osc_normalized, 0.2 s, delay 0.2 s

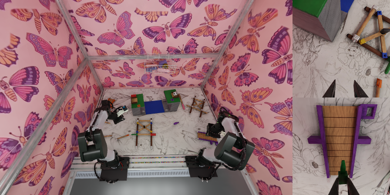R 168 -401 70, 1 7 -100, -98 18 0, 13. L 300 265 117, 29 -50 -82, -87 -50 0, 27. Camera -121 73 886, 64 0 -77, -2 -100 -1

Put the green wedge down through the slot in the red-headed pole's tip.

[0.000, 0.000, 0.000, 0.000, 0.000, 0.000, 1.00, 0.000, 0.000, 0.000, 0.000, 0.000, 0.000, 0.41]
